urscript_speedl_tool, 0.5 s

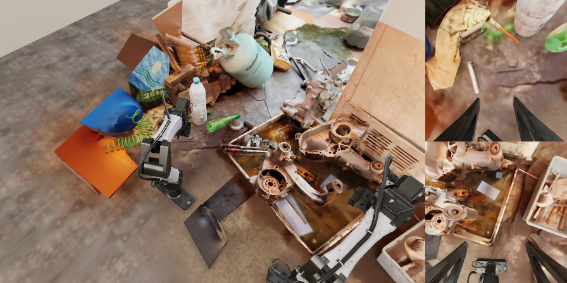R 502 831 348, 27 88 38, 78 3 -62, 92. L -166 1017 813, -13 91 41, 99 16 -5, 52. Camera 1150, 0 80 60, 100 0 0

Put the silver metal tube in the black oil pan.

speedl(in_tool([0.000, 0.000, 0.000, 0.00, 0.00, 0.00]), a=5) # right
rq_move(0) # right
speedl(in_tool([-0.034, -0.035, 0.060, 0.17, 0.01, -0.19]), a=5) # left
rq_move(111) # left
